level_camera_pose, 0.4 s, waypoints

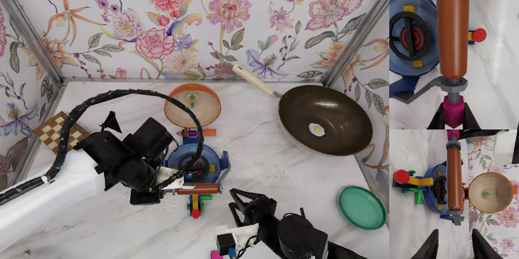R 105 550 183, -58 37 73, -1 -89 45, 43. L -82 565 214, 22 97 11, 3 11 -99, 22. Camera 696, 1 81 58, 100 -1 0
R526637296442537573499411545043 L480641304522597511503511401022

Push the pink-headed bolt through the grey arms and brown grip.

R526637296442538573499411545044 L481641304522597511503511401000
